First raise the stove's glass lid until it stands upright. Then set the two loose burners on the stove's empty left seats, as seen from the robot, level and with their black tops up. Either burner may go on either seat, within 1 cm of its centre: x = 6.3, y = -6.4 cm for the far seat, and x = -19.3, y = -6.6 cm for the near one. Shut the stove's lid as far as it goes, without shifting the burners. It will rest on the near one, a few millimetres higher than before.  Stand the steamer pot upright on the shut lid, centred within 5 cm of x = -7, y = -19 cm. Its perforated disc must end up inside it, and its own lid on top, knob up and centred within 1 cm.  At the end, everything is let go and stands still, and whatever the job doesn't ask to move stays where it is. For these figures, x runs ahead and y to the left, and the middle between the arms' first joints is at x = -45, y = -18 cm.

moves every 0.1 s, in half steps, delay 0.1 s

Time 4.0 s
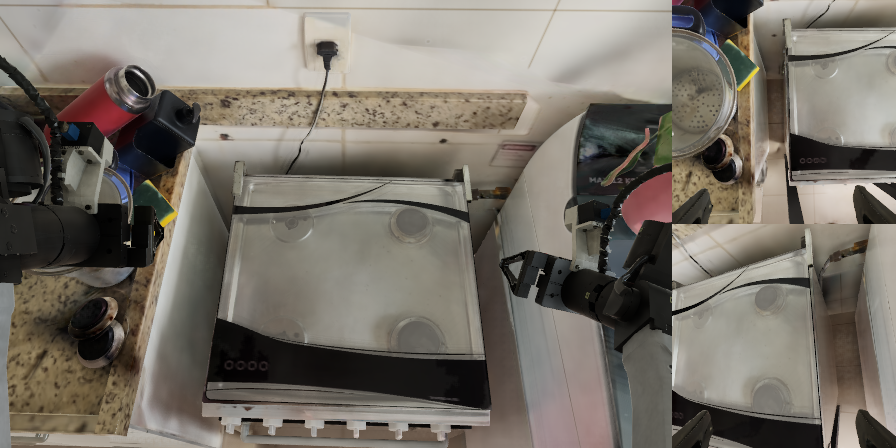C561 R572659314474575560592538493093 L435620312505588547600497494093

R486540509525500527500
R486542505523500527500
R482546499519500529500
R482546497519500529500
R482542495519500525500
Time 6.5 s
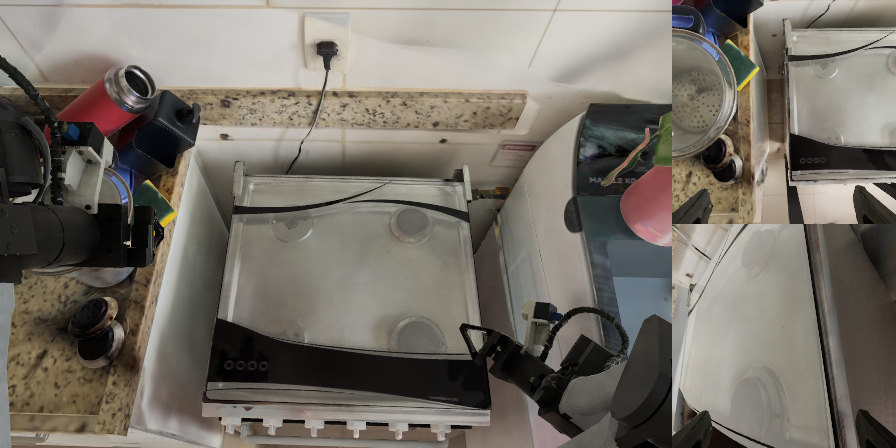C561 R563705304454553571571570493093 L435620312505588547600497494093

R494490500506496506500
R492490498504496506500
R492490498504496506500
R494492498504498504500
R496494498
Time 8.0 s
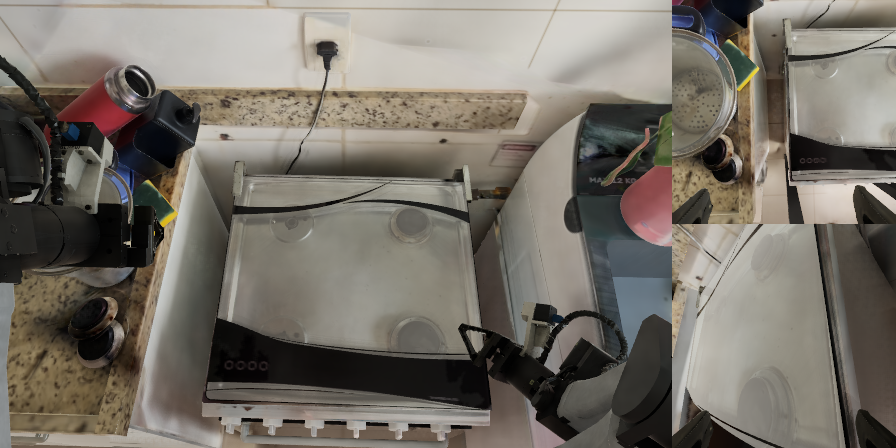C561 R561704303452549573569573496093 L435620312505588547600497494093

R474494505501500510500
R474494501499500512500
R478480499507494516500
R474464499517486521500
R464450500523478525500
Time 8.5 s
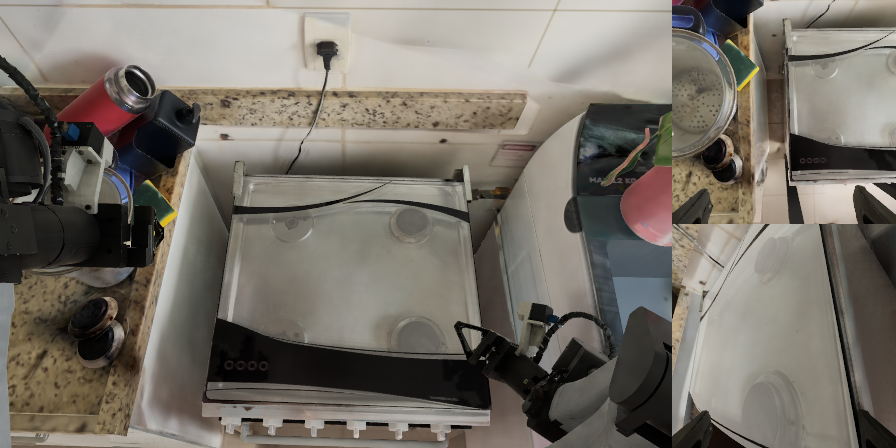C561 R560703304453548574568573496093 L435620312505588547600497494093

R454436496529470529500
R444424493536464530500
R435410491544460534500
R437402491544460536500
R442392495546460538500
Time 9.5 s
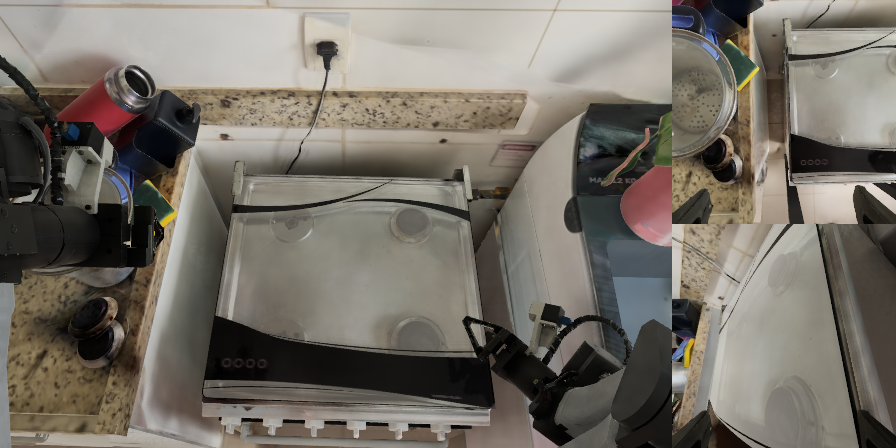C561 R562697305452540578557582493094 L435620312505588547600497494093

R456358498538462548500
R458358500538460546500
R458356500538458546500
R458356500536458546500
R460354500536458546500
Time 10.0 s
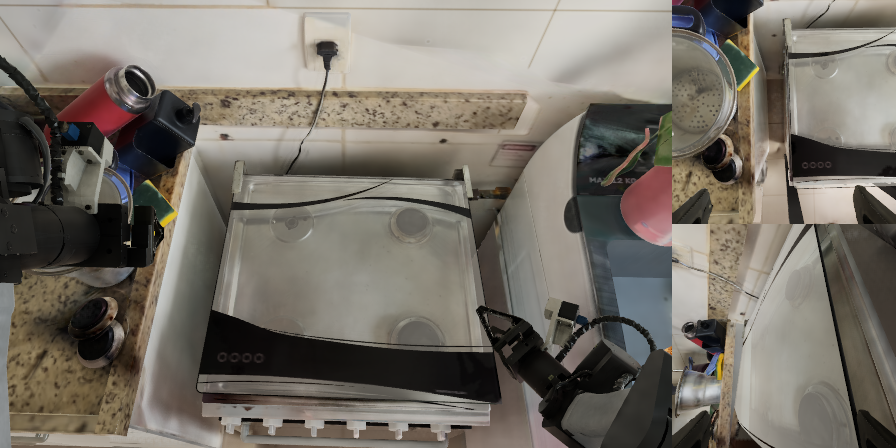C561 R564689306451534580543590488094 L435620312505588547600497494093

R462354500536456546500
R462352500536454546500
R464354500534454546500
R464354500532454542500
R466354500534452538500
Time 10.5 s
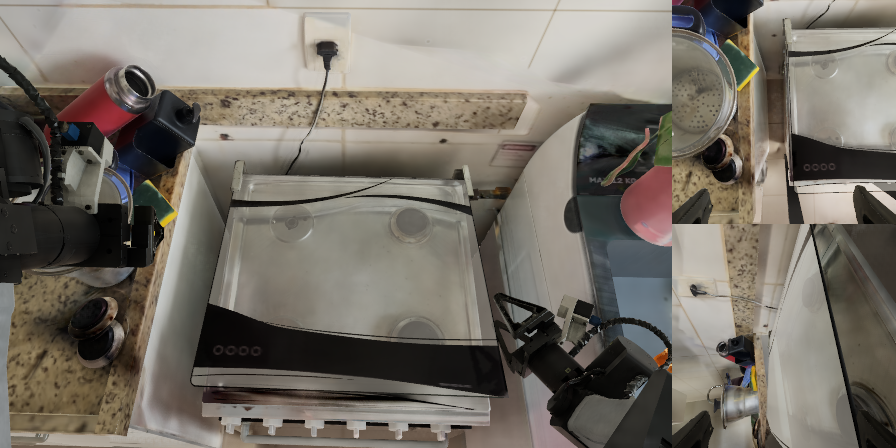C561 R566682308450527583520596481094 L435620312505588547600497494093

R466354502534452536500
R468358504532452532500
R470362504531452526500
R470364506540452508500
R470364506548454494500
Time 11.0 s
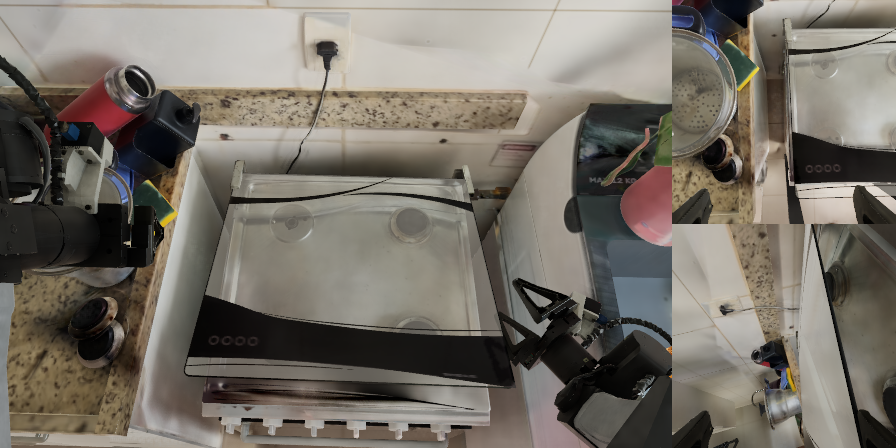C561 R569675310448519583495597474094 L435620312505588547600497494093

R472364507549456487500
R475366511547456488500
R479366515547458484500
R481366519549460479500
R485366525547464478500 L492508492496486492500
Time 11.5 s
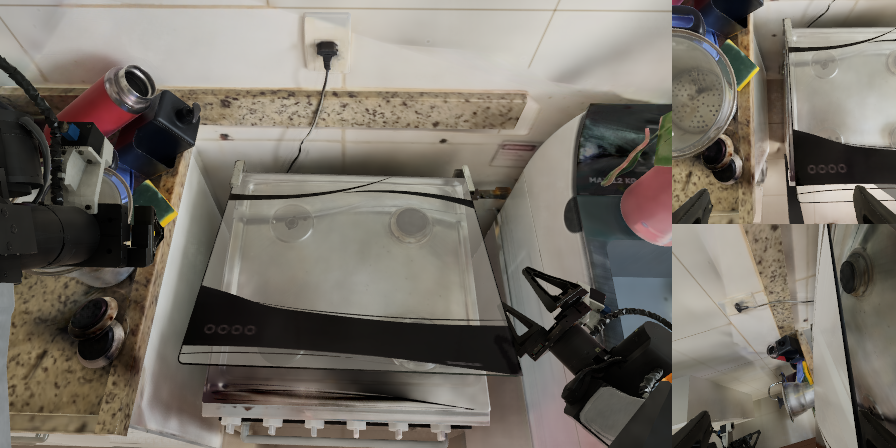C561 R569668312444514582487596475094 L435620312505588547600497494093

R488366531545468478500 L483516487493472482500
R490366537541472478500 L475524479489462477500
R494366542539476476500 L473528471487454473500
R496364546539482474500 L474530467487452473500
R499366550537488474500 L474532463487452473500
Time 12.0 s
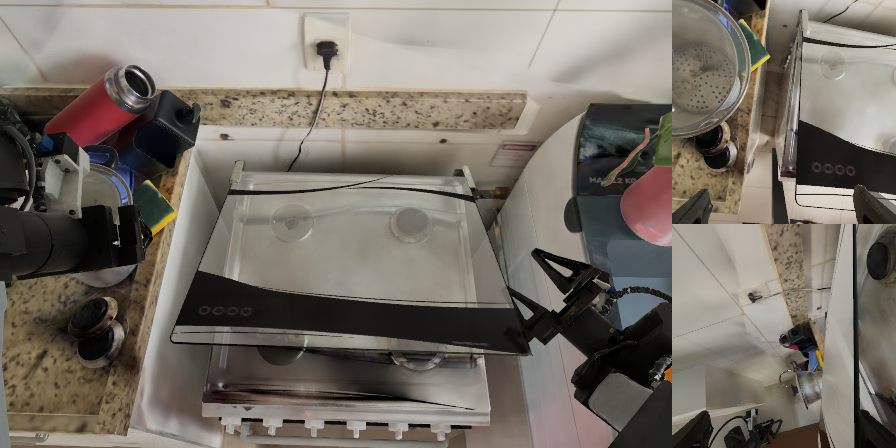C561 R570659316438508578482595476094 L430624310504590544598489513093

R501368554535496476500 L472532459487450473482
R501366558535500476500 L472528455489450475482
R503362564535502478500 L474530453489450477491
R504360570533504480500 L474532453489450477500
R506358576531506482500 L474532453487450479500
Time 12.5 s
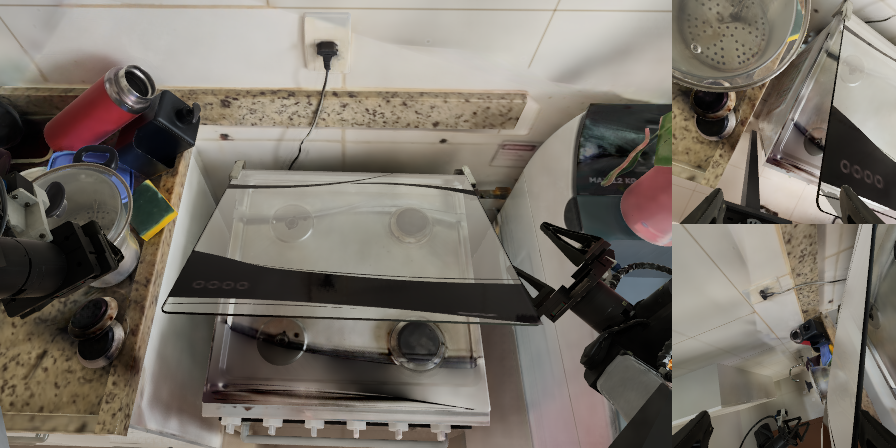C561 R570650322435506576477593473094 L423631303504593537587479545076

R506360578529508487500 L474534453487450479500
R508368582522512493500 L476534453487450479500
R510376584516514497500 L478536451487448479500
R510384586516514497500 L480534453487448479500
R508390588518514495500 L482532455489448481500
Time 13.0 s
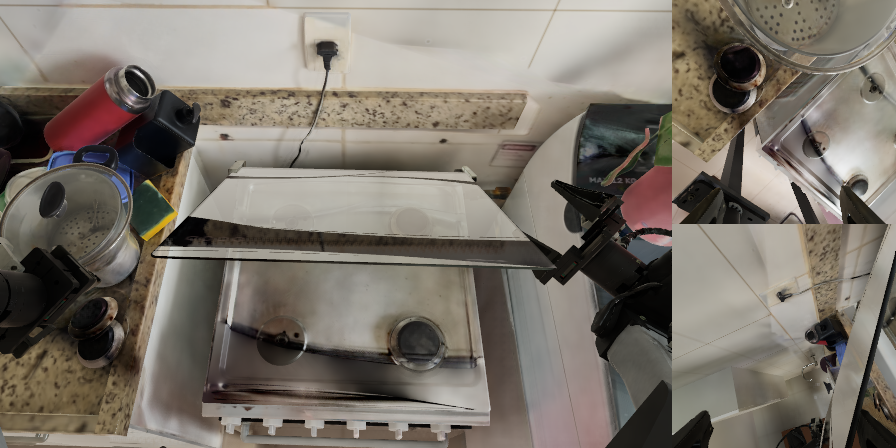C561 R571638332434505575471591469094 L415639296503595530565475572076

R505396592522514491500 L482530457489448481500
R503402596521516489500 L482530461489448481500
R503410600519518489500 L482528465489448479500
R503418602518518491500 L484530469489448479500
R503430604514518493500 L485532473489448477500
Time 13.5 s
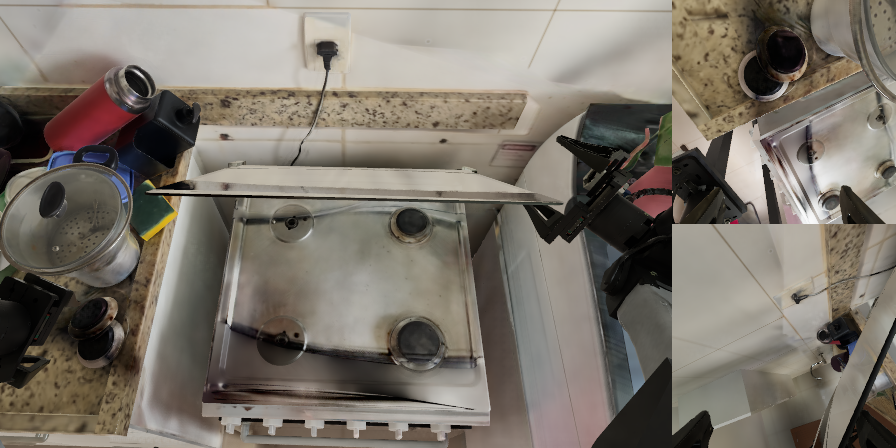C561 R571629343433504574469589467094 L409645288504597524535476591076

R501440608512520493500 L487532477489448475500
R502450612508520496500 L485528483491448474500
R502460616506520496500 L485526487491448474500
R504470618504518498500 L488524493491448472500
R504480618500518498500 L488522495491446472500
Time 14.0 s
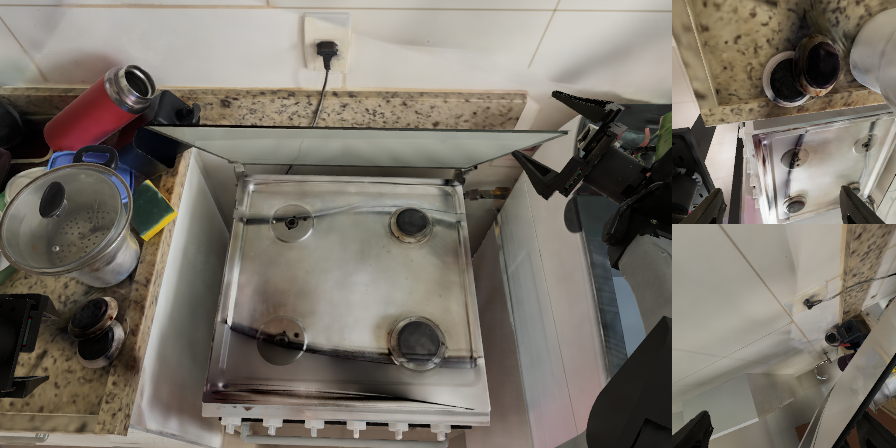C561 R570623357431504572469588465094 L405651285509597521502479598076

R502492616498518498495 L488520501490446470500
R502500616496518500495 L486516505491446472500
R502510614494516500500 L483512511491446472500
R502518614492516500500 L481508515493446474500
R500526612490516501500 L479506517493446472500
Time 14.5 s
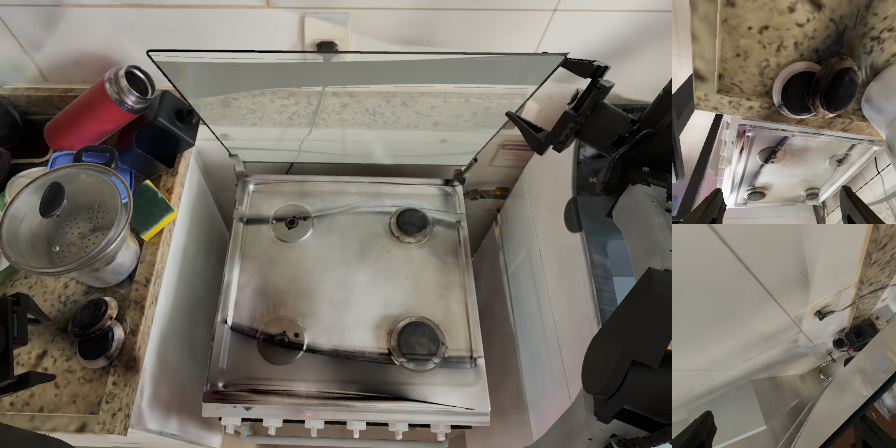C561 R570621373428505570468586461089 L400656286519596519469488594076

R499532608488514501500 L481508519493446472500
R499538604488514503500 L481510523490446470500
R499542598488512503500 L483512525490446468500
R501534590490514501500 L481514527488446469500
R504522584492514500500 L481516527488444469500
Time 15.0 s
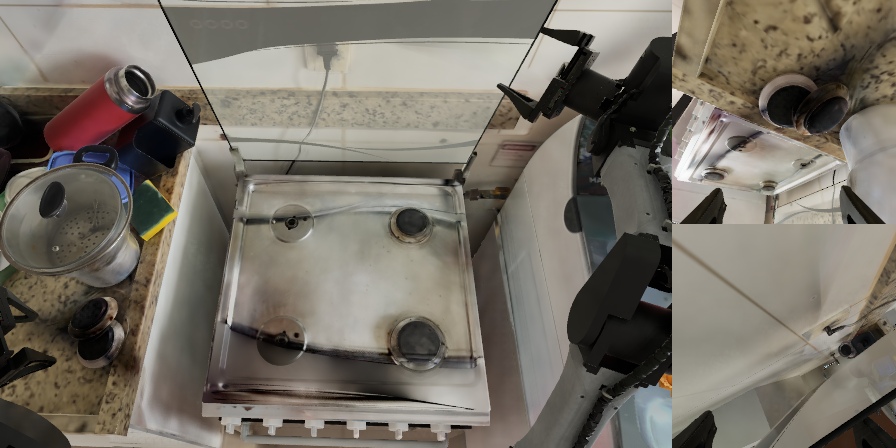C561 R569622388427506568467584458089 L395660291527594521441499580076

R506514576494514498500 L484518531488446469500
R506512570494514498500 L484520533486446467500
R505512560496516498500 L486528539486446465500
R505512550498516498500 L488530539486448467500
R506512540498514498500 L497520526489460473500
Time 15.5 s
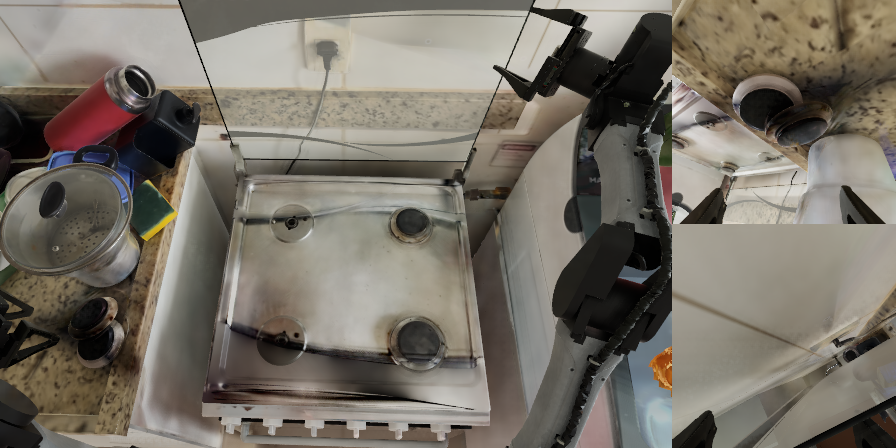C561 R570622398427506568467583456089 L389668298536590524419518556076

R503512524498512498500 L503516522491468478500
R501510510498510498500 L509514520493476480500
R500510502498508498500 L511518519493480482500
R498496496502508498500 L513520515491482482500
R496470492508506496500 L515516513493486484500
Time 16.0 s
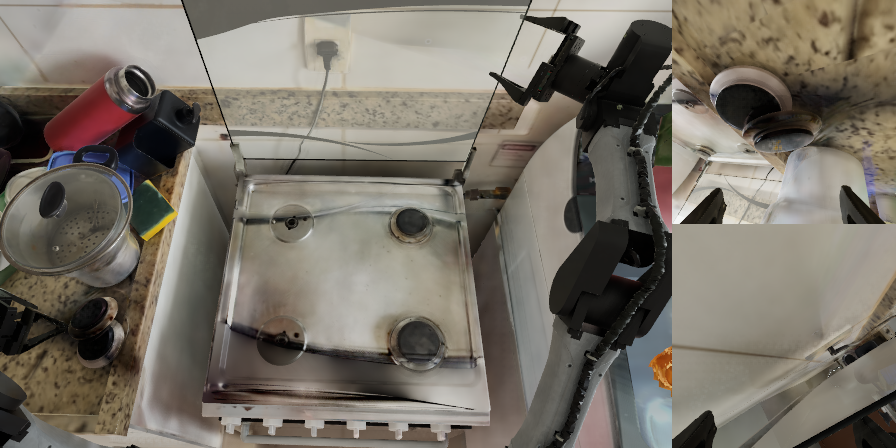C561 R570628399427509568465580451089 L387672302538588527413524544076

R495452488512506493500 L516514509493486484500
R495440488516504493500 L518516507493488484500
R495442486516504493500 L520518505491488482500
R495448486516504493500 L522520505491490480500
R496456490514504495500 L522514501491492482500
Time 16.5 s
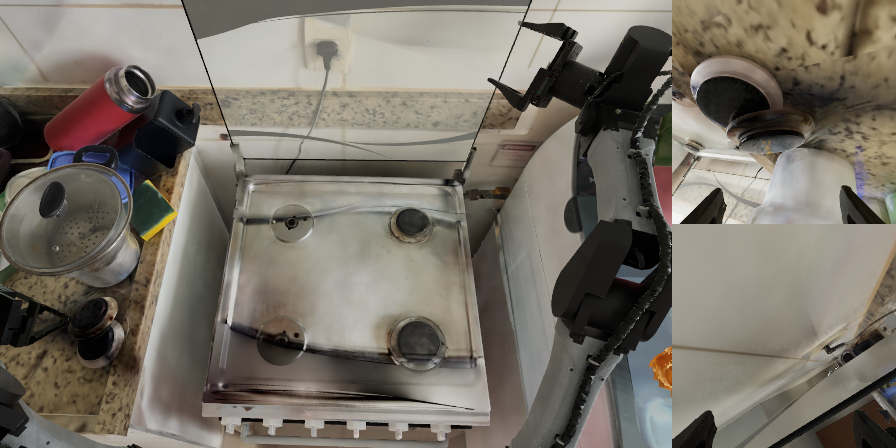C561 R569629397427510568464579450089 L387674305538588529411526539076

R498456494514504495500 L522508497493494484500
R498454498514504495500 L522504495493496486500
R498454496512504495500 L522502495493496486500
R498456496512504495500 L524502493493496486500
R498456496512504495500 L524502493493498486500
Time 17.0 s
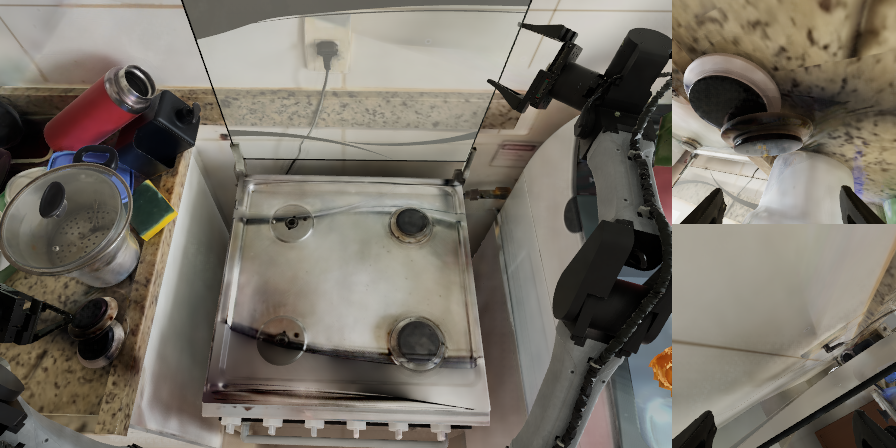C561 R569628397427509568464580451089 L387675306539588529411527537076

R498460498510504496500 L522502493493498486500
R500472500508502496500 L520502491493498488500
R500488504 L514500493496498492500
R500498506 L508498496
R500502504 L504498498
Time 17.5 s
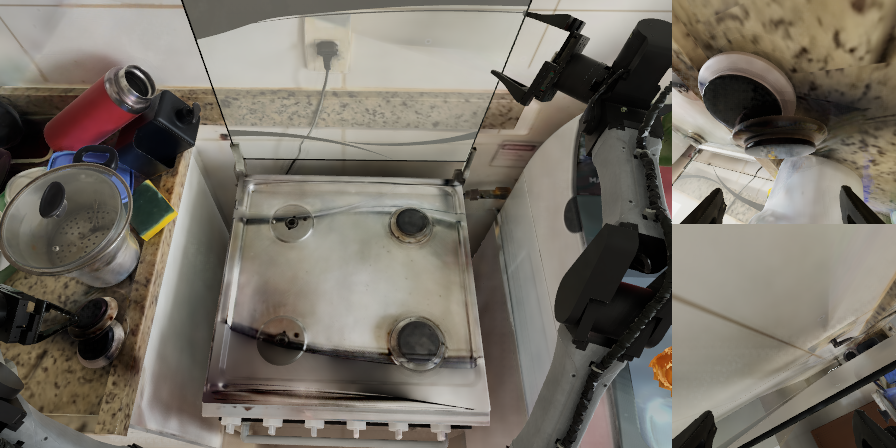C561 R569622396428507569466582455089 L389676305543586527412533535076

R500506504
R498510504
R498510504
R498512502
R500514502
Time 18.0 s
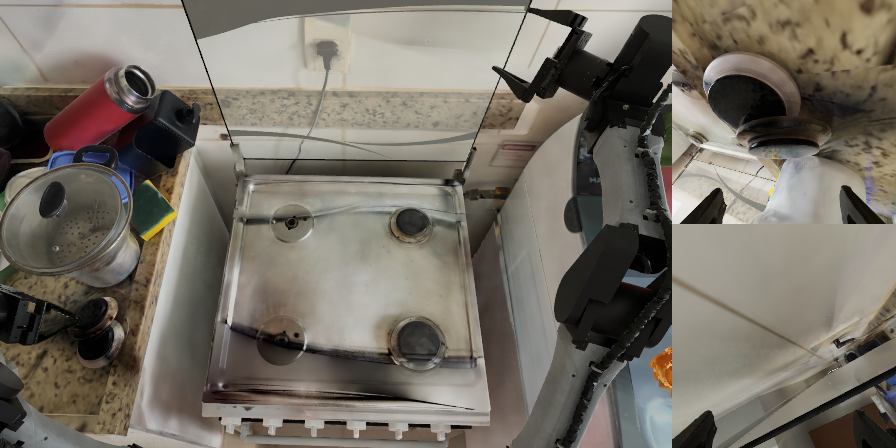C561 R569621396428507569466584457089 L390676305544586527413534534076

R502514502
R502514502
R502512504
R502512504
R502512504 L504512506
R502512504 L511524511
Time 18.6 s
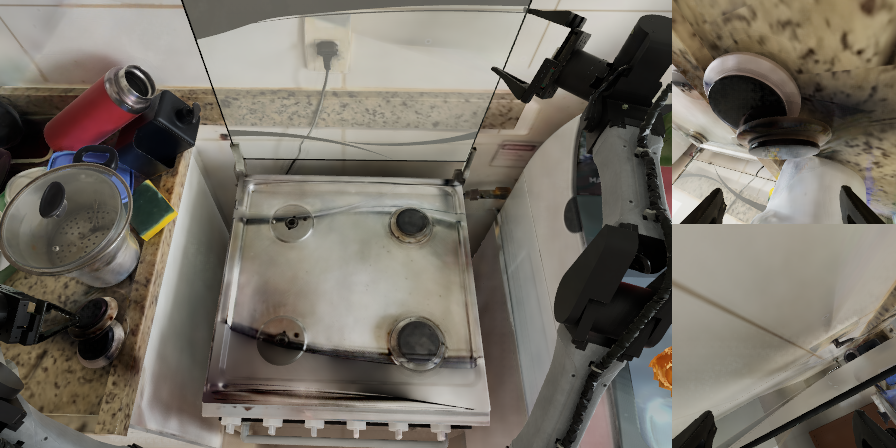C561 R569621396428507569466583456089 L390676305544586527413534534076

R502510502 L513532517
R502506502 L509530522502500504500
L501524522
L497522518
L495520516
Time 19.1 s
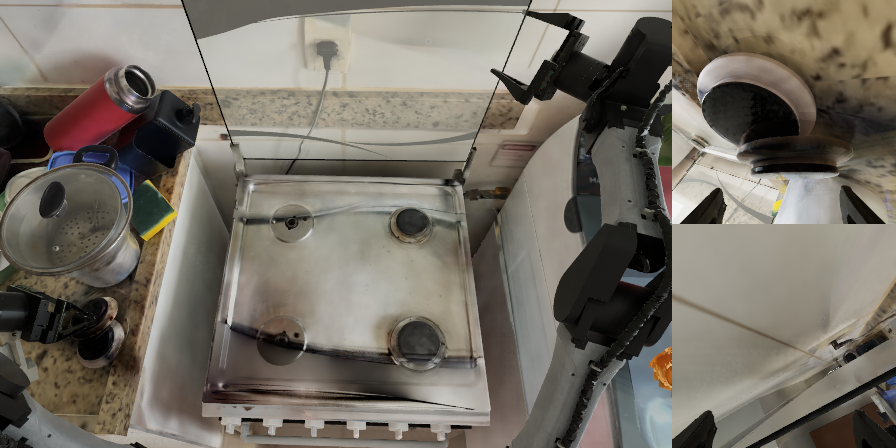C561 R569623396428508569466583455089 L394681306546586525414536535076

L497520512
L499520512
L499522512
L499520512
L497516510
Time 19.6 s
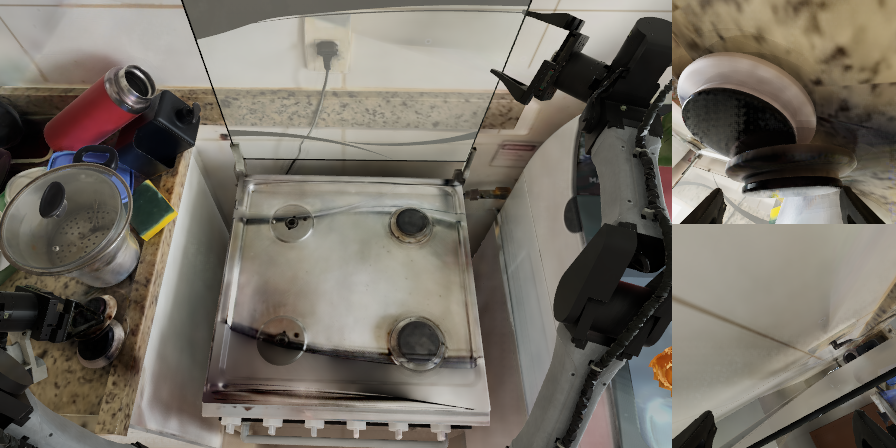C561 R569623396428508569466583455089 L395684307545586525413535535076

L496512508
L494508506
L494506506
L494506506
L496506504
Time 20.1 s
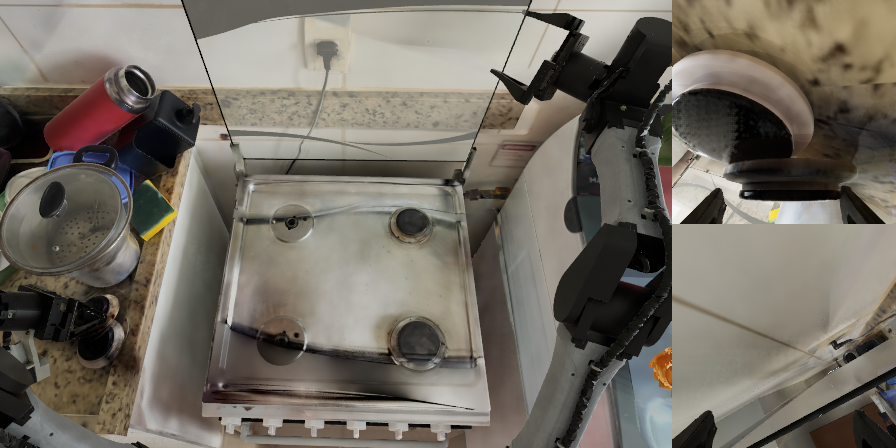C561 R569623396428508569466583455089 L395685308544586526413534535076

L496506504
L498502502
hold
hold
hold
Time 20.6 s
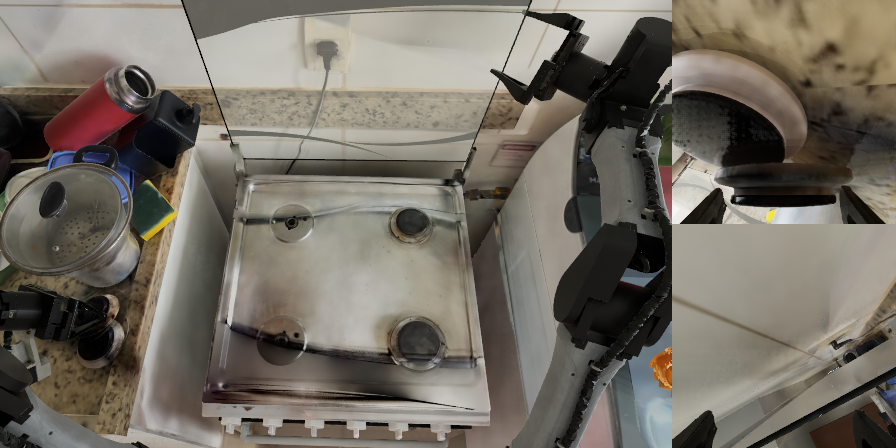C561 R569623396428508569466583455089 L395686309544586526413534535076

L502500504
L504500508
L504500508500500500494
L500500504500500500494
L498500502500500500488
L498500500500500500488
L498500500500500500488
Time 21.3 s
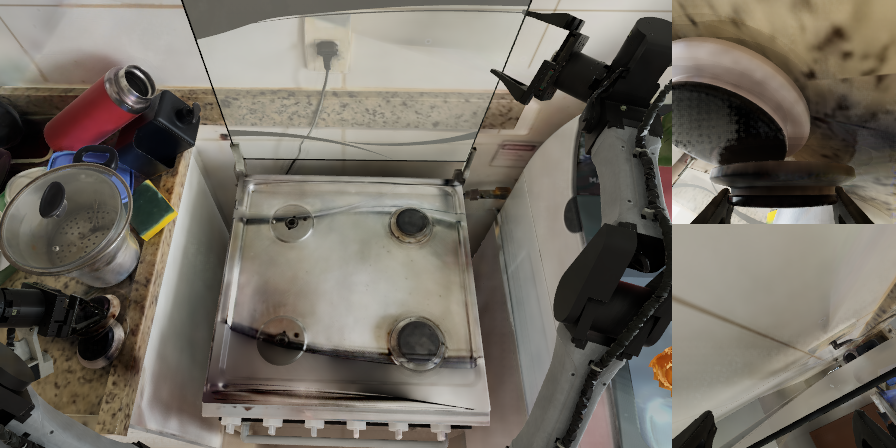C561 R569623396428508569466583455089 L396686310544586526413534535065

L498500500498500500488
L498500500500500500494
L498498500500500500494
L494486494500500500494
L490474491500500500504
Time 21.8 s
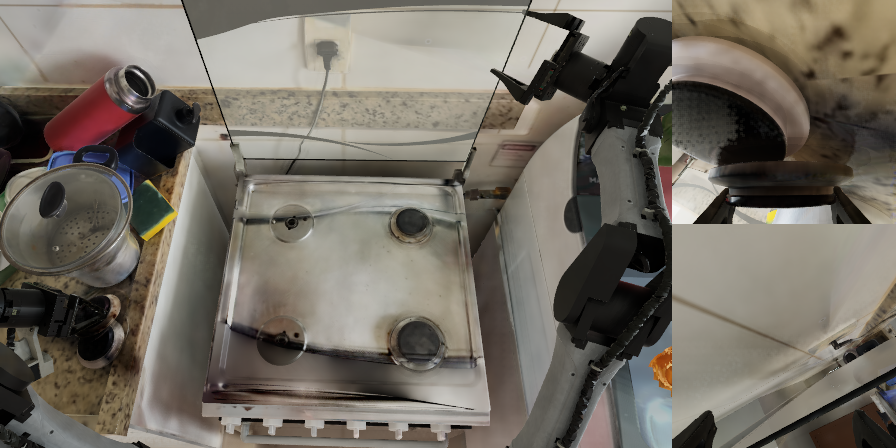C561 R569623396428508569466583455089 L396686310544586526413534535064

L485452483
L481432475
L497422444500516504500
L520418419502530508500
L549428405504544510500
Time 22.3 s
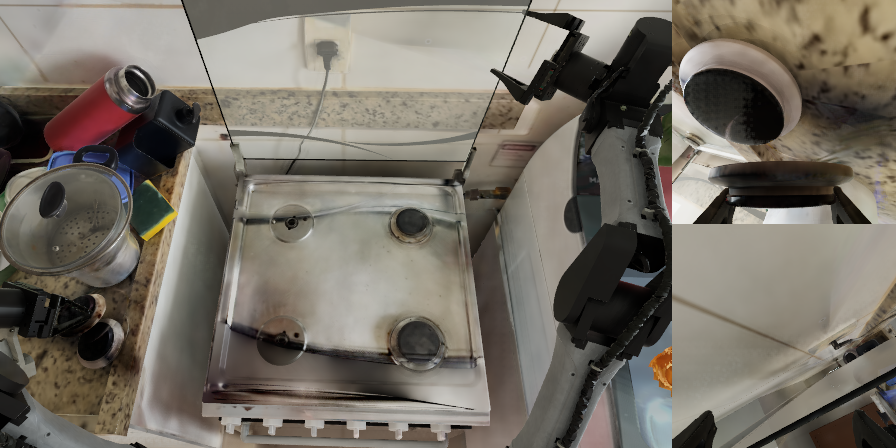C561 R569623396428508569466583455089 L392679307544586526413534536064

L565440405507552512500
L558462427502544508500
L559476435502546506500
L561482437504550508500
L575484432506556508500
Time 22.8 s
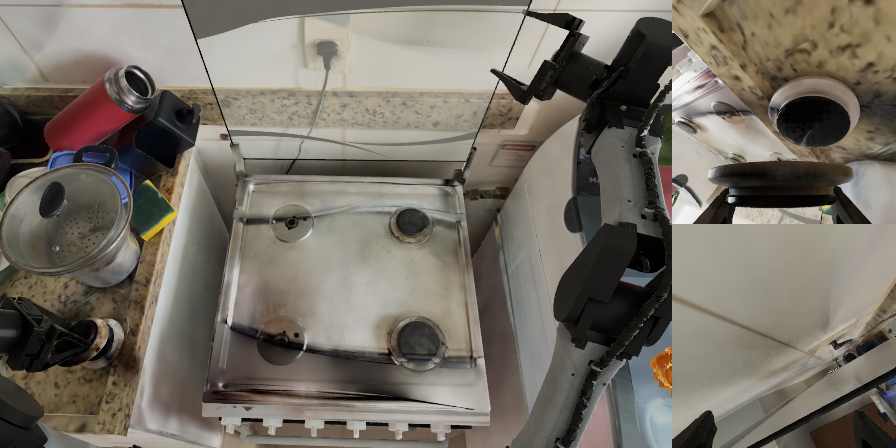C561 R569623396428508569466583455089 L401672294546587518423529557064

L579482434508558508500
L579484444510560505500
L580490452510560503500
L578494460510562501500
L578496468510560499500
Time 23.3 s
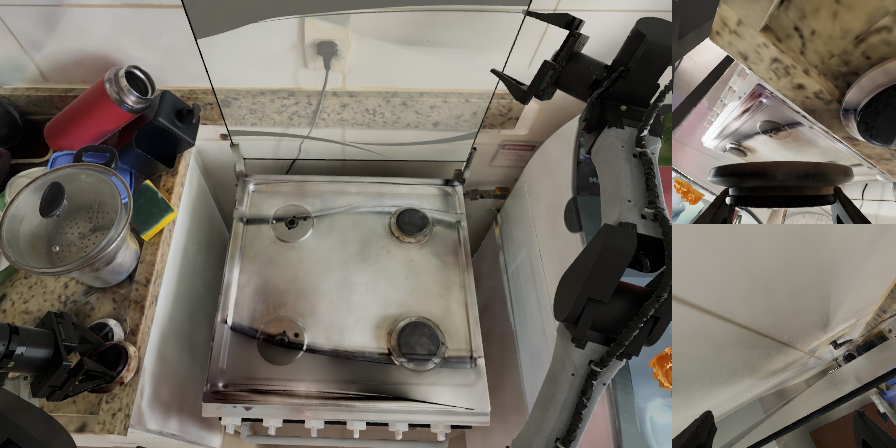C561 R569623396428508569466583455089 L416671284548587507445524580064

L579496476508560500500
L579496482508558498500
L578496490508556498500
L574498494508554496500
L572498502508554494500
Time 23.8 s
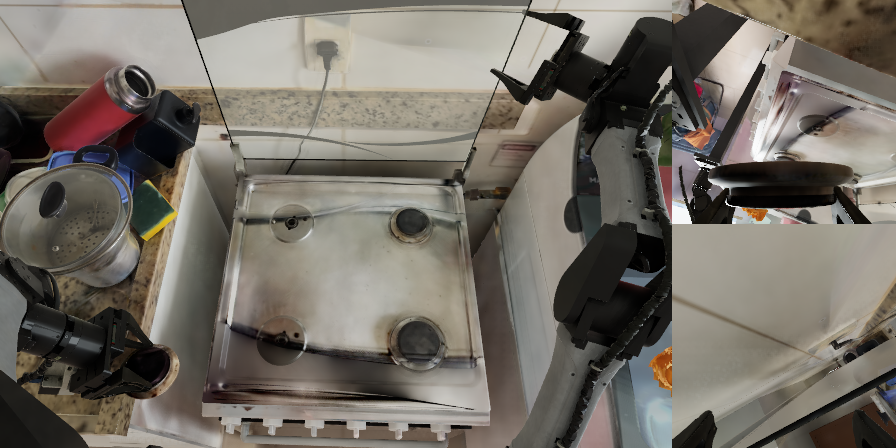C561 R569623396428508569466583455089 L431672283550586491479521596064

L568500507510552492500
L567502513510550492500
L563506519510550492500
L559510525510550492500
L556510531512550491500
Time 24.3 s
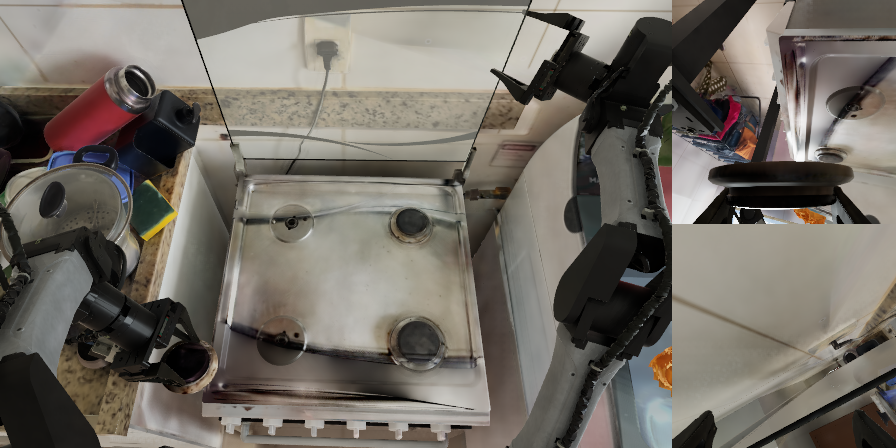C561 R569623396428508569466583455089 L447674286547584473519520596064

L550512538514550491500
L548514538516552491500
L546518538516552491500
L544520538516552491500
L544524538516552491500
